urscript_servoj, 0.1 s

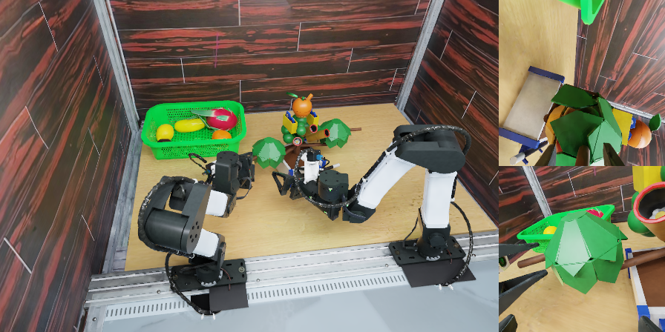R joints 72 105 33 67 43 22, 236 56 136, 87 49 -8, 45 -84 -31, 92. L joints -24 61 10 39 6 -102, 294 159 144, 84 -49 -22, 30 9 95, 40. Camera -462 256 835, 72 -9 -68, -12 -99 0
servoj([1.2640, 1.8345, 0.5742, 1.1609, 0.7433, 0.3892]) # right
rq_move(4) # right
servoj([-0.4179, 1.0685, 0.1729, 0.6804, 0.1121, -1.7792]) # left
rq_move(145) # left

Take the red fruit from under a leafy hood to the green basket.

servoj([1.2591, 1.8221, 0.5735, 1.2082, 0.7920, 0.3838]) # right
rq_move(5) # right
rq_move(146) # left
